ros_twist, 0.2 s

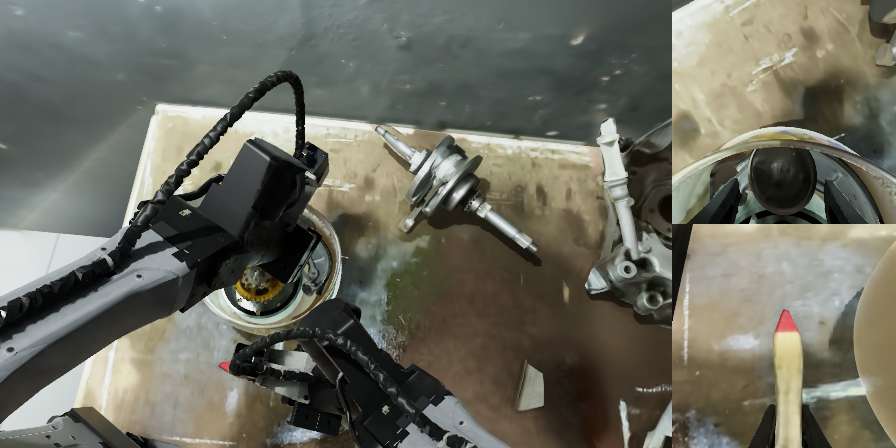R 137 71 20, 0 63 -78, 100 0 0, 20. L 308 103 68, 43 -17 -89, -37 -93 0, 59. Camera 93 -5 700, 35 8 -93, 22 -97 0

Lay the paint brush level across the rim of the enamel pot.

right_twist: {linear: {x: 0.000, y: 0.000, z: 0.000}, angular: {x: 0.00, y: 0.00, z: 0.00}}
right_gripper: {position: 0.000}
left_twist: {linear: {x: 0.001, y: 0.001, z: 0.020}, angular: {x: -0.01, y: -0.01, z: 0.00}}
left_gripper: {position: 0.059}
